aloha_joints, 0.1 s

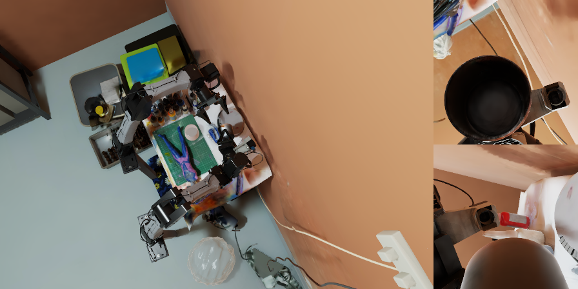R joints 16 116 77 12 -55 48, 459 62 173, 27 92 -27, 24 -33 -91, 62. L joints 12 122 107 -69 66 -64, 449 145 200, 22 -89 -40, 87 0 49, 91. Camera 272 -289 1450, 10 25 -96, 93 -36 0
[0.204, 2.128, 1.862, -1.202, 1.154, -1.121, 0.99, 0.276, 2.028, 1.337, 0.217, -0.954, 0.846, 0.67]

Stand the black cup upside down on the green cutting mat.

[0.243, 2.078, 1.841, -1.252, 1.125, -0.849, 1.00, 0.314, 1.975, 1.365, 0.015, -0.820, 0.772, 0.61]
